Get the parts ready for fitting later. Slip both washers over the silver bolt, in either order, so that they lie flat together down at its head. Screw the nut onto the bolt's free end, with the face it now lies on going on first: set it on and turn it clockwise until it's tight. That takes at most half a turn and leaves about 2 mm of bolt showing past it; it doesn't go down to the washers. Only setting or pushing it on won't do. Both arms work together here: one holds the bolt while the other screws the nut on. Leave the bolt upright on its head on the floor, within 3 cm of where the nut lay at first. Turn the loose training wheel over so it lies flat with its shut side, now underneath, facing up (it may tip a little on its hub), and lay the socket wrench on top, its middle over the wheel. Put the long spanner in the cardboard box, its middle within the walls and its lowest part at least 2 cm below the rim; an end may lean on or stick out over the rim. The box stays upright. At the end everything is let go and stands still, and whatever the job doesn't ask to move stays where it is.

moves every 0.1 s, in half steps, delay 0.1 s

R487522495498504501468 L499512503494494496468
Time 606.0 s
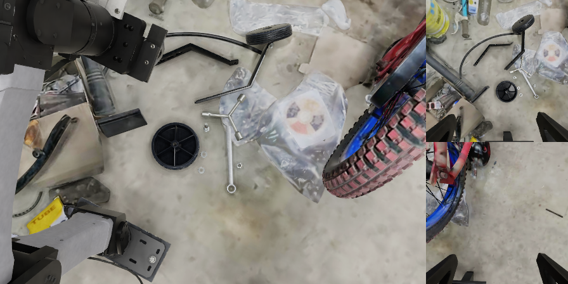C575 R603614254518588544590502457092 L470614317520588543590500457092

R475546489497508503468 L500526504489488494468
R461564482495512502482 L501538506483484490483
R461556480497516497500 L500548509477480488500
R462550484497516493500 L500548511478476486500
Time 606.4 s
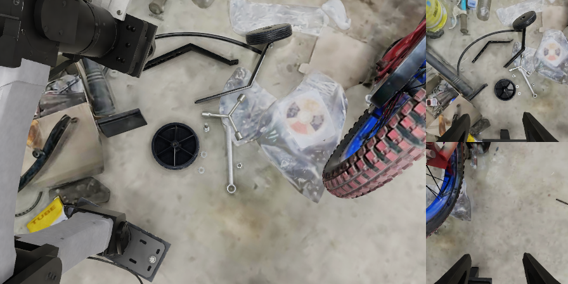C575 R598624251514591539589507454060 L470618318519590539592497461061

R476530491499514492500 L502536510483480486500
R480536489499516492500 L504534509485480485500
R477544488498516495500 L505534511484480483500
R467560484497518497500 L505542511481478482500
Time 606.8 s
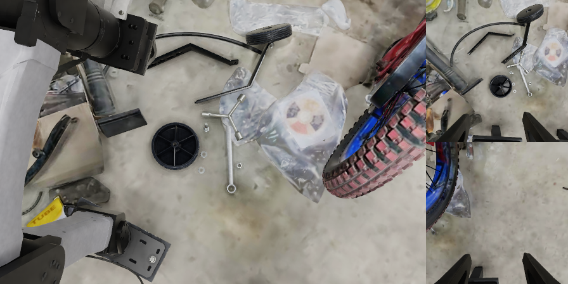C575 R592633249515592535586505449060 L469624318519593532595491470061

R477540488498514495500 L505536511485482485500
R480540489498514495500 L505534511485480485500
R477546488498516495500 L507536510482480484500
R467560484497518497500 L505542511479476483500
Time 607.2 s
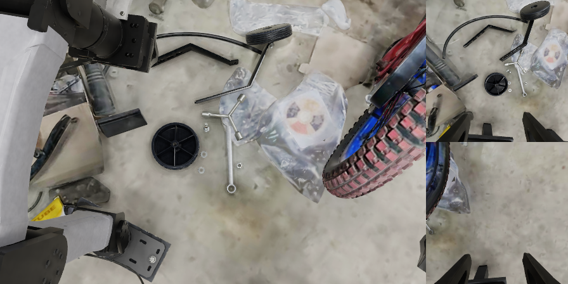C575 R586643246515594531582505443060 L469629319521594526597484480061

R475544487498516495500 L506536508482480484500
R479542487498516495500 L506536508482480484500
R479546487498516495500 L506536508482480484500
R469562483495518498500 L504544509479478483500
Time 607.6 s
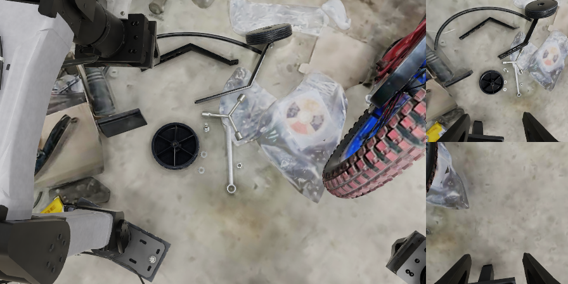C575 R580653244515595527578505438060 L469635321523595520597478490061

R477546488497516497500 L505538507482480484500
R480544489498516495500 L505538507482480484500
R479550487498518495500 L507538506479478483500
R469564483496518495500 L505544507477476482500
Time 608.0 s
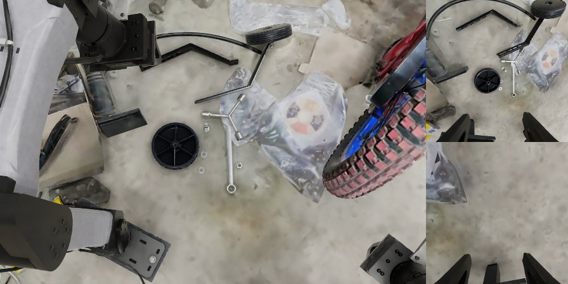C575 R574663241515596523575505434060 L469640322526595514596474501061

R478546486497516497500 L506538504480480485500
R480544489496516495500 L506536504480480485500
R478548490498516495500 L506534504480480485500
R463562486495516498500 L504540505477476482500
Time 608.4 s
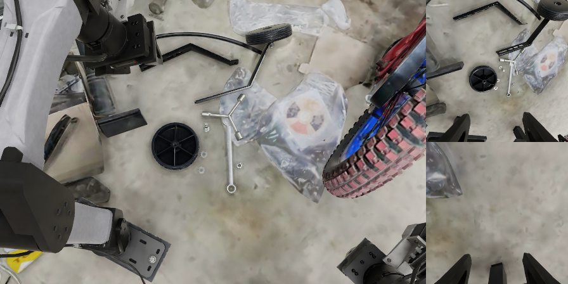C575 R568673239514597519571503430060 L469646323529595508595470512061

R472546486497514497500 L504536500480480485500
R469536494498510496480 L506534499477480484466
R459534501498504495480 L507532501477480484466
R441542500497498497489 L508536503475476483482
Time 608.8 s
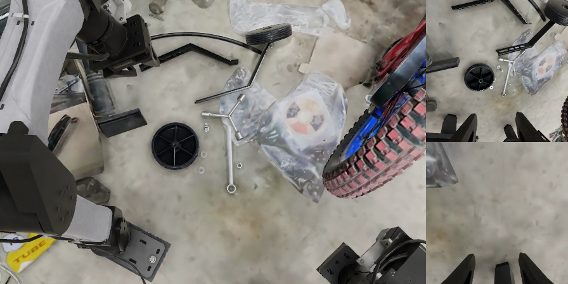C575 R561681237513598515569503428051 L469650324533594504592467522045

R456532495 L507528501480480485500
R455522498497502497500 L506524499479480483500
R448516506498496496500 L505524498477478482500
R430518509498486496500 L505530498472476482500
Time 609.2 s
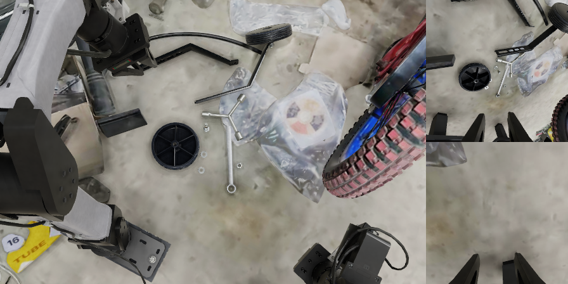C575 R550687238510599514575501434041 L469655326538593500587465533028

R451516502498494496500 L507524497476480485500
R451514504498498496500 L508520499477480484500
R447514508497496497500 L507516501477478484500
R430518509495486498500 L505518502474476481500
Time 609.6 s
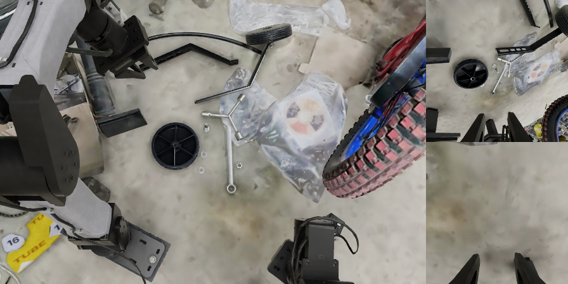C575 R538689240508599514583502444041 L469659327542591494582464544028

R450512511499494498500 L505512502477480484500
R454508529504498498500 L508508503477478484500
R449504547504498498500 L509504505477476484500
R433504560504490500500 L508506508475474483500
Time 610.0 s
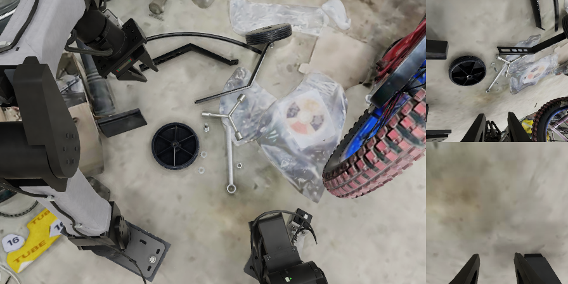C575 R528693239506599508588499453041 L469663327547588490576466555028

R446498557507494501500 L506502504479478483500
R453494571510498502500 L506502504477478484500
R458492582508500503500 L508502503477478482500
R453498591503498503500 L508506503472476482500
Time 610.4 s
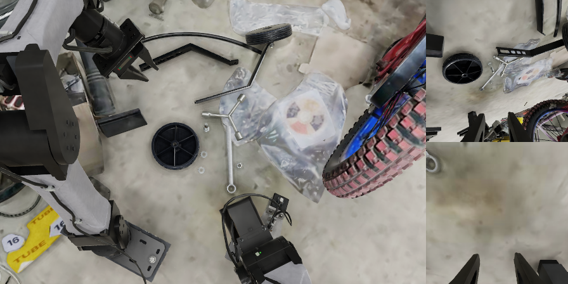C575 R521695245505600507591498458041 L468666329551585488570467563028

R463496573 L506502499475478483500
R467496574503498503500 L508500499475478483500
R471496574499500503500 L509498500472476482500
R468498586 L507502501470474481500
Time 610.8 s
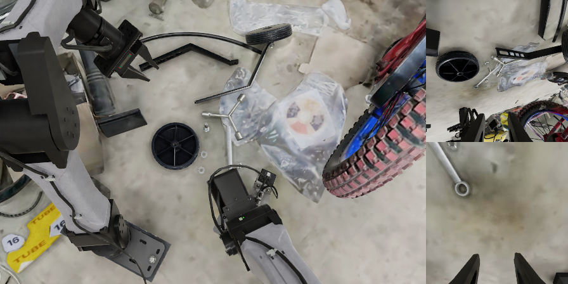C575 R515696258505600508591499458041 L468668330557581486562469572027

R477496567 L507502497472478482500
R479498566495498504500 L508500494472478482500
R479500566493498503500 L509498496470476481500
R476502579491500504500 L508502499467474480500
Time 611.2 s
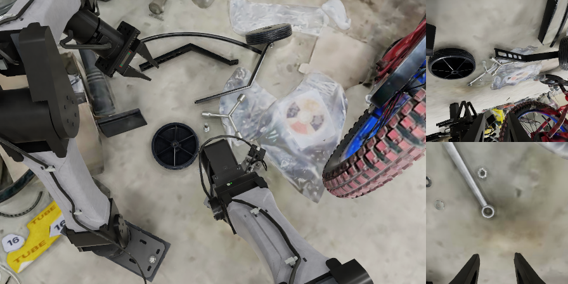C575 R510696271504600509590501457041 L468671332562577485554472579027

R484500553490498502500 L507500497470478482500
R487500545487498501500 L508498494470476481500
R486504543484498498500 L508496494470476481500
R482506558482500499500 L507500497466474478500
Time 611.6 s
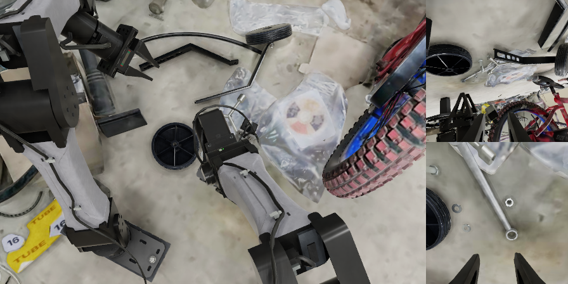C575 R506697285501599510590503456041 L468674333567573485545477586027

R489504540484498498500 L507498497470478481500
R492504536484500498500 L507498497468476481500
R492504536481500497500 L510496498468476481500
R488506551482500499500 L508498499465474480500
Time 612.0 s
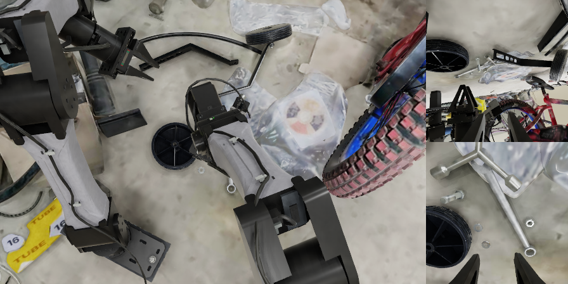C575 R502698296501600509590503456041 L468676334571568485537482591027

R492506536482500499500 L507496497468476481500
R497506523481498497500 L507494497470478481500
R499506512479498498500 L507492497472480482500
R499506512481498497500 L507492497473480484500
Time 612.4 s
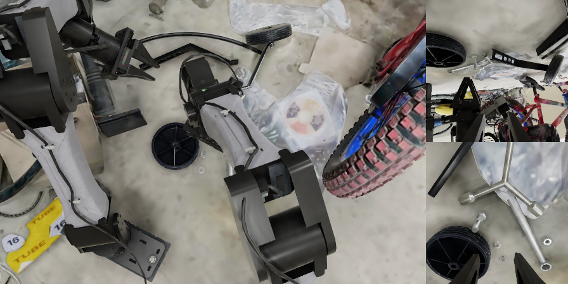C575 R498699307500600508589504455041 L468678335575564485529488595027

R501506506481498497500 L507492495473482484500
R504506500481498497500 L507490495476484485500
R507506497481498497500 L507490495478486486500
R508506492483500497500 L507490495479486487500
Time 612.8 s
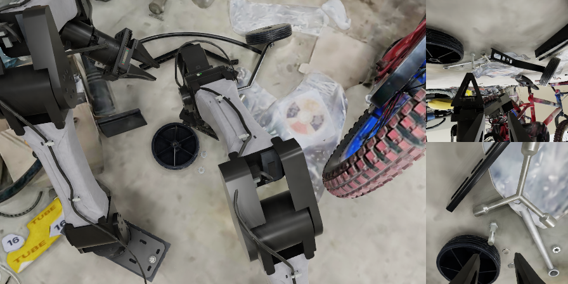C575 R496699313499600506589503455041 L469679336578561486523492597027

R508506492484500498500 L507488495479486487500
R508506492484500498500 L505490496481488487500
R507506495484500498500 L504492494481488487500
R507506490486500498500 L504492494481488487500
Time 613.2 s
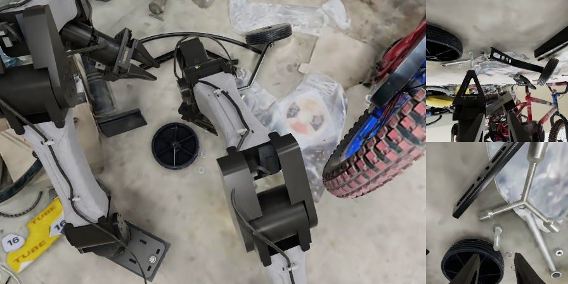C575 R496699315499600505589503455041 L469680336579560486521495598027

R511506484486498498500 L504490494482490488500
R512506477486498498500 L504490494483490490500
R510504478486498498500 L504492494483492490500
R511504480486498498500 L503492492484492489500
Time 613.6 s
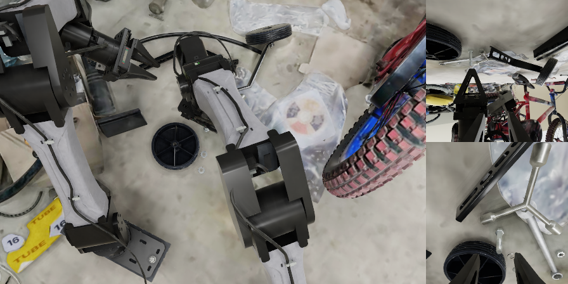C575 R495700316499600505589503455041 L469679336580558487519495598027

R511504480486498498500 L502492490485494491500
R510504483488500499500 L501492487486496493500
R509504485490500498500 L500494485488498497500
R504502489 L501496487489498500500
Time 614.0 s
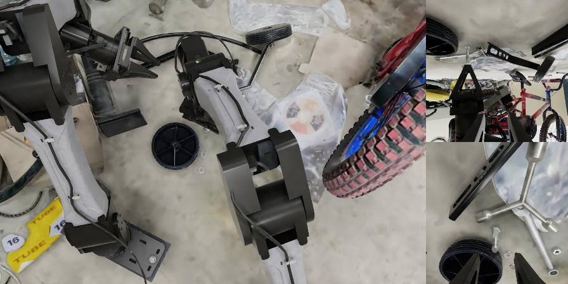C575 R496700315500600500589500455041 L469679337583555488516497599027

R500500496 L500500489492500501500
L500502491
L499502494
L500504496
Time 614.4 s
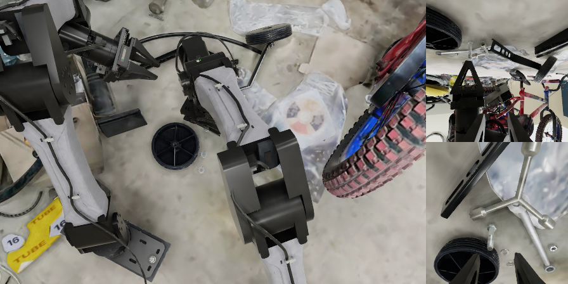C575 R497700314501600498589499455041 L469678336584553487515501599027

L499504498
L499504498
L499504498
L499504498
L499504498
L499504498
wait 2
R491508504502500499491
R485514505503500501491
R483518505501500502495
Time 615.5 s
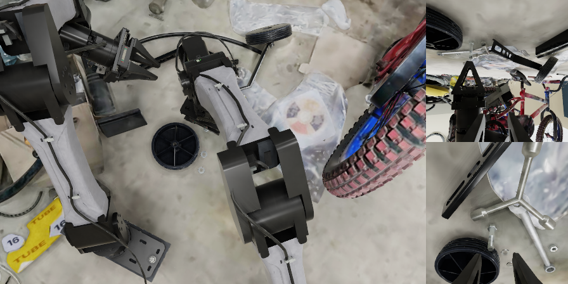C575 R497700314501600498589498455035 L469678336583554486515502599027

R484514507
R484514509503500501492
R485512506504500500492
R487516506505502502495
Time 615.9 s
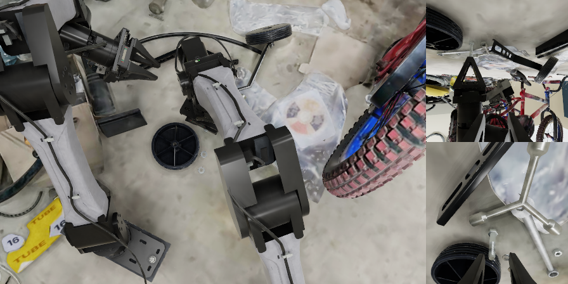C575 R496703314501600497589498455027 L469678336583554486515502599027

R489516505505502502495
R490516507505502502495
R493516503
R492514501
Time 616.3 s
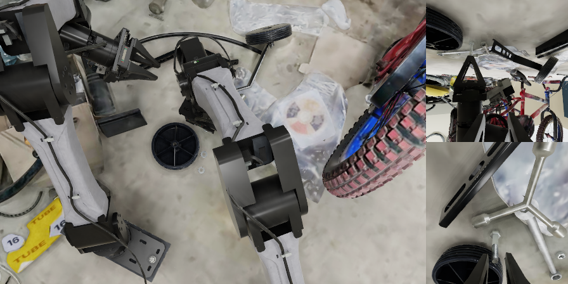C575 R496704315501600498590498456021 L469678336583554486515502599027

R494512501
R494510501
R494510501
R495510498
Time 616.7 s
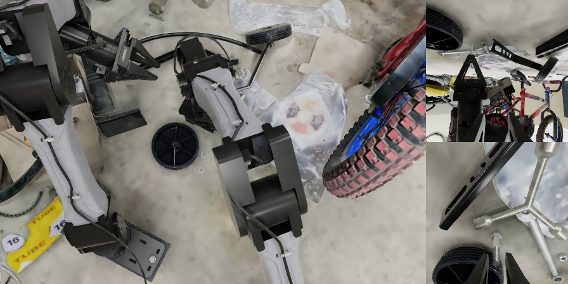C575 R495704315500600498589499455021 L469678336583554486515502599027

R496508495
R497504497
hold
hold
